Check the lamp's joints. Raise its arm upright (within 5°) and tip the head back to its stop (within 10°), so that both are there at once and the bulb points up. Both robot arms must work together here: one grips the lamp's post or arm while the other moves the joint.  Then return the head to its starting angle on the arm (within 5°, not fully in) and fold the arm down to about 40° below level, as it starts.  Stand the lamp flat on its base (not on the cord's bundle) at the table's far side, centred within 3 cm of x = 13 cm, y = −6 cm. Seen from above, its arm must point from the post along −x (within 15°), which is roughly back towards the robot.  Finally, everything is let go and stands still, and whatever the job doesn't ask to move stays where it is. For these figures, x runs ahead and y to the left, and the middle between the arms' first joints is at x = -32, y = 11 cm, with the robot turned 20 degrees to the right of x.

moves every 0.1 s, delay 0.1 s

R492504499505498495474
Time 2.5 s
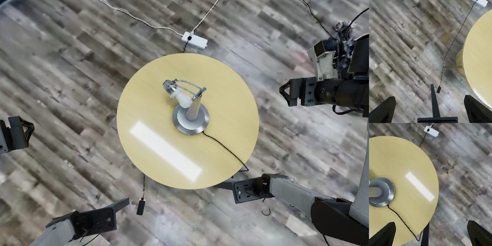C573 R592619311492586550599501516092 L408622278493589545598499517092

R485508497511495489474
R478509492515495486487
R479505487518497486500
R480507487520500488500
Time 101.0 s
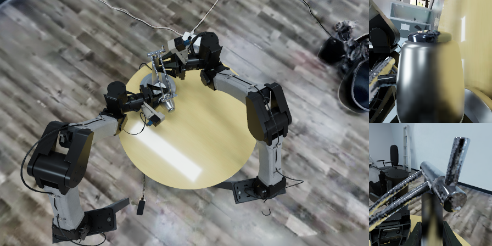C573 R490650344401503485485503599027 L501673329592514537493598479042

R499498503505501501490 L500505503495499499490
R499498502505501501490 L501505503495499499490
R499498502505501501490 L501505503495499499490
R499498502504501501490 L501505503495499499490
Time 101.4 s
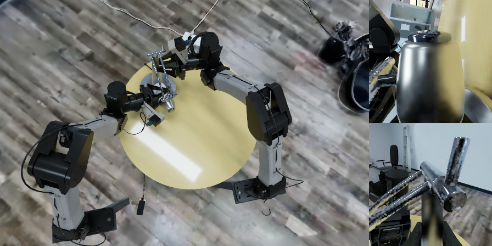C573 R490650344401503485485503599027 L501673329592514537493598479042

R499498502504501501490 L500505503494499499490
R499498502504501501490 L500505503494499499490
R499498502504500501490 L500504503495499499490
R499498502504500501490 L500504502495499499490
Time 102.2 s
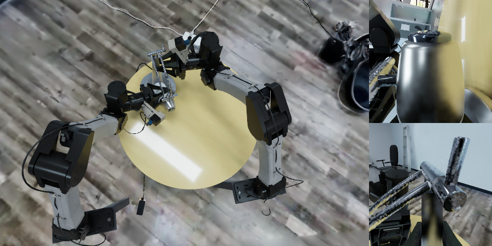C573 R490650345401503485485502599027 L501673329592514536493598479042

R499498500504501501490 L500505501494499499490
R499498500504500501490 L500505501495499499490
R499498500504501501490 L499504501495499499490
R499498500504501501490 L499505501494499499490
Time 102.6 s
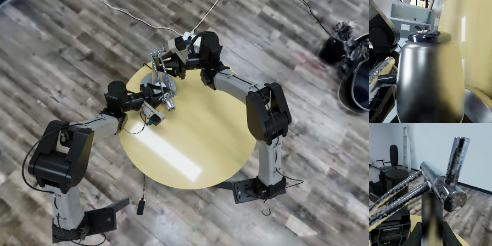C573 R490650345401503485485502599027 L501673329592514537493598479042

R499498500504500501490 L500504501494499499490
R499498500504500500490 L500504500494499499490
R499498500504500500490 L500504501495499499490
R499498500504501501490 L500504501494499499490
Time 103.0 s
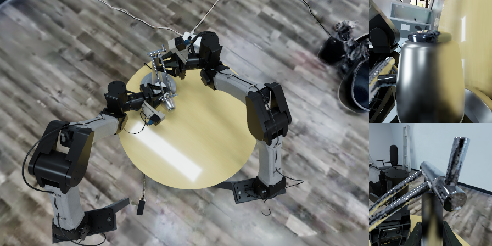C573 R490650345401503485485502599027 L501673330592514537493598479042

R499498500504501501490 L500505501494499499490
R499498500504501501490 L499504501495499499490
R499498500504500501490 L499504501495499499490
R499498500504500500490 L500505500494499499490
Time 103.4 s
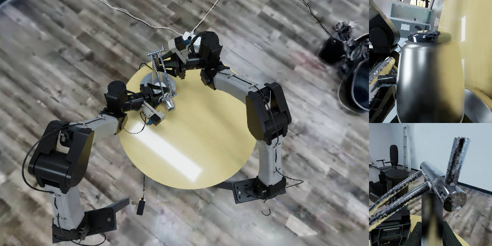C573 R490650345401503485485502599027 L501673330592514537493598479042

R499498500504500501490 L500504500494499499490
R499498500504501501490 L500504500495499499490
R499498500504501501490 L500504501495499499490
R499498500504501500490 L499505501494499499490
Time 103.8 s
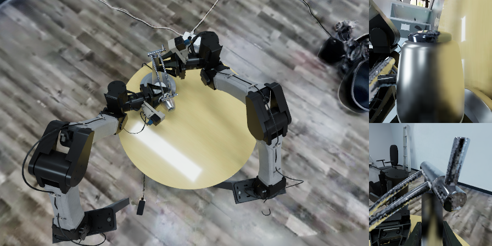C573 R490650345401503485485502599027 L501673330592514537493598479042

R499498500504500500490 L499504501494499499490
R499498499504500501490 L500504500495499499490
R499498500504500501490 L500504500495499499490
R499498500504501501490 L500505500494499499490
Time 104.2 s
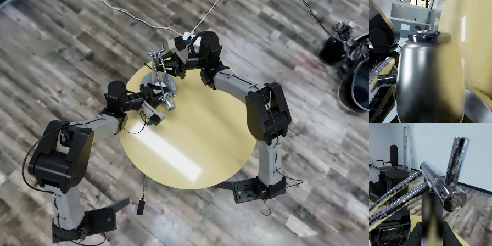C573 R490650345401503485485502599027 L501673330592514537493598479042

R499498500504501501490 L500505500494499499490
R499498500504501501490 L499505500495499499490
R499498499504500500490 L499504501495499499490
R499498499504500500490 L499504501494499499490
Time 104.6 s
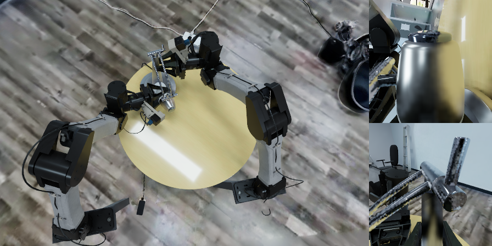C573 R490650345401503485485502599027 L501673330592514537493598479042

R499498499504500501490 L500504500494499499490
R499498499504500501490 L500504500495499499490
R499498499504500500490 L500505500495499499490
R499498500504500500490 L500504500494499499490
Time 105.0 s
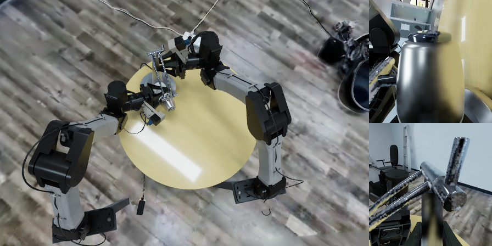C573 R490650345401503485485502599027 L501673330592514537493598479042

R499498500504500501490 L499504500494499499490
R499498500504501501490 L499505501495499499490
R499498500504501500490 L499504500495499499490
R500498500504501500490 L500504500494499499490
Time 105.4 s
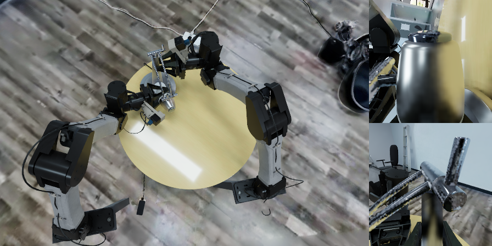C573 R490650345401503485485502599027 L501673330592514537493598479042

R500498499504500501490 L500505500494499499490
R499498499504500501490 L500504500495499499490
R500498499504500500490 L499504500495499499490
R500498499504500500490 L499505500494499499490
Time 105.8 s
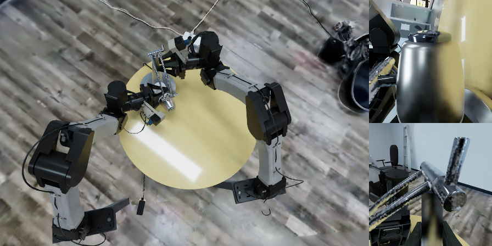C573 R490650345401503485485502599027 L501673330592514537493598479042

R499498499504500501490 L499505500494499499490
R499498499504500501490 L500504500495499499490
R499498499504500500490 L500505500494499499490
R499498499504500500490 L500504500494499499490
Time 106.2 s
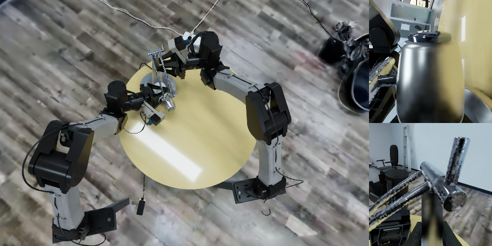C573 R490650345401503485485502599027 L501673330592514537493598479042

R499498499504500501490 L499504500495499499490
R499498499504500501490 L499504500495499499490
R499498500504501500490 L500504500494499499490
R499498500504501500490 L500504500494499499490
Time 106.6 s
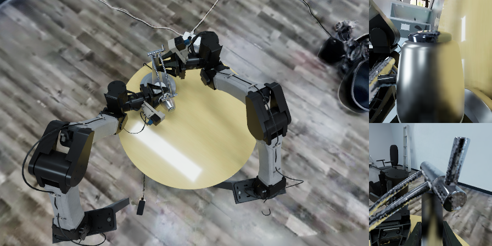C573 R490650345401503485485502599027 L501673330592514537493598479042

R499498499504500501490 L499504500495499499490
R500498499504500501490 L499504501495499499490
R500498499504500500490 L500504500494499499490
R499498499504500500490 L500505500494499499490
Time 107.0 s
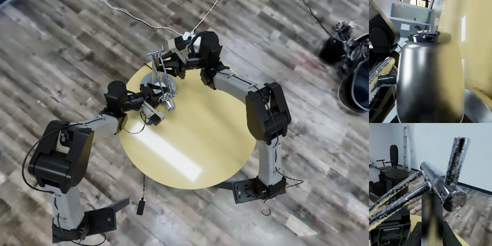C573 R490650345401503485485502599027 L501673330592514537493598479042

R500498499504500501490 L500504500495499499490
R500498499504500501490 L499504500495499499490
R500498499504500500490 L499504500494499499490
R499498499504501500490 L499505500494499499490
R499498500504501501490 L500504500495499499490
R500498500504500500490 L500504500494499499490
R500498499504500500490 L500504500494499499490
R499498499504500501490 L499504500495499499490
R499498499504500501490 L499504500495499499490
R500498499503500500490 L499504500494499499490
R500498499504500500490 L500504500494499499490
R499498499504501501490 L500504500495499499490
R499498500504501501490 L500504500495499499490
R500498499503500500490 L499504500494499499490
R500498499503500500490 L499504500494499499490
R500498499504500500490 L499504500495499499490
R500498499504500500490 L500504500495499499490
R499498499504500501490 L500505500494499499490
R500498499504500501490 L500505500494499499490
R500498500503501500490 L499504500494499499490
R499498499503501500490 L499504501495499499490
R499498499504501500490 L499504500495499499490
R500498499504500500490 L500504500494499499490
R500498499504500500490 L500505500494499499490
R500498499504500501490 L500504500495499499490
R500498499504500501490 L499504500494499499490
R500498499503500500490 L499505500494499499490
R499498499503500500490 L499504500495499499490
R499498499504500500490 L500504500495499499490
R500498500504501500490 L500504500494499499490
R500498499504501501490 L500504500494499499490
R500498499504500500490 L499504500495499499490
R500498499503500500490 L499504500495499499490
R500498499504500500490 L500504500494499499490
R500498499504500500490 L500504500494499499490
R500498499504500501490 L499504500494499499490
R500498499504501500490 L499504500495499499490
R499498499503501500490 L499504500495499499490
R499498499504500500490 L500504500494499499490
R500498499504500500490 L500505500494499499490
R500498499504500501490 L500504500495499499490
R500498499504500501490 L499504500495499499490
R500498499503500500490 L499504500494499499490
R500498499503500500490 L499504500494499499490
R500498499504501500490 L500504500494499499490
R499498499504501500490 L500504500494499499490
R500498499504501500490 L500504500495499499490
R500498499504500500490 L499504500495499499490
R500498499504500500490 L499504501494499499490
R500498499504500500490 L499504500494499499490
R500498499504500500490 L500504500495499499490
R500498499504500501490 L500504500494499499490
R500498499504500501490 L499504500494499499490
R500498499503500500490 L499504500495499499490
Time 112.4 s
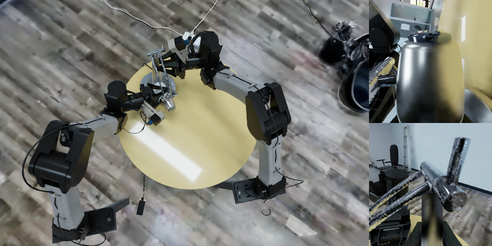C573 R490650345401503485485502599027 L501673330592514537493598479042

R500498499503500500490 L500504500495499499490
R500496499501501501538 L500503500496499499540
R501495499499501502538 L499502500498500500540
R501498499497500501528 L499502500499500500532
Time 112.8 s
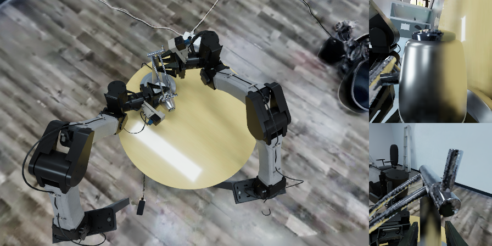C573 R489646345401500485485494599062 L501673330592514537494597478079

R502511498491500497500
R502513498491500496500 L500502500
R502513499491500497500 L500502500
R506512499492500497500 L497502498
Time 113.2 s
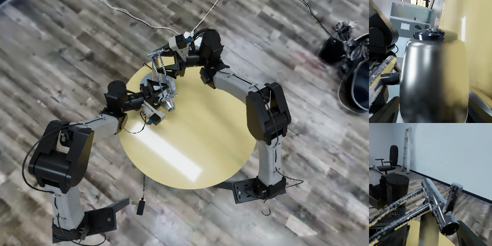C573 R489646345401500485485494599063 L501673330592514537494597478081

R510513500492500497500 L493502496
R520513503492501497500 L484501492
R528513503492500497500 L475500488
R537515509491501496513 L464498483
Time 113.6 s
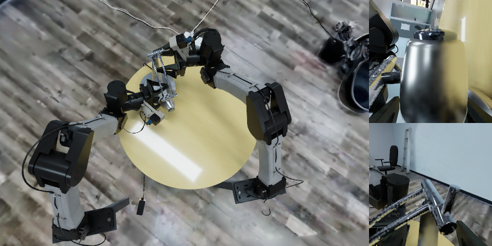C573 R490645346401499485485493599063 L500674329592515537494597477081

R542518513490502496513 L461489482
R533522509489502496506 L473484484504502500500
R528524508488501496500 L478485485504502500500
R524524507488501496500 L480491483502502500500
